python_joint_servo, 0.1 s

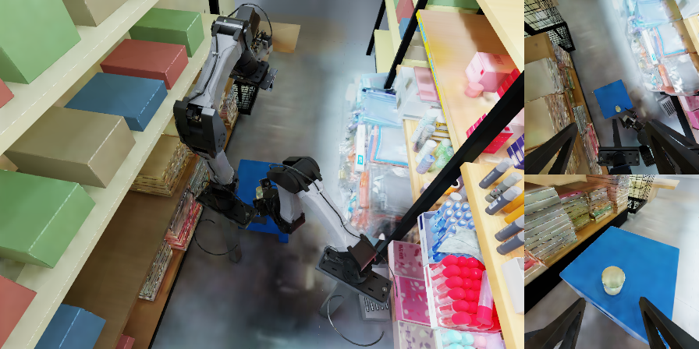R joints 73 152 47 73 17 9, 175 183 334, 52 69 -51, 80 -60 1, 75. L joints 13 76 100 -84 7 10, 277 273 784, 50 -1 -87, 0 -100 2, 92. Camera -384 -143 1321, 53 31 -79, 52 -85 0
right.servo_j([1.279, 2.654, 0.828, 1.277, 0.296, 0.155])
right.gripper.move(0.075)
left.servo_j([0.221, 1.328, 1.738, -1.460, 0.131, 0.179])
left.gripper.move(0.092)

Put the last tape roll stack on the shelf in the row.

right.servo_j([1.244, 2.754, 0.942, 1.189, 0.254, 0.135])
right.gripper.move(0.076)
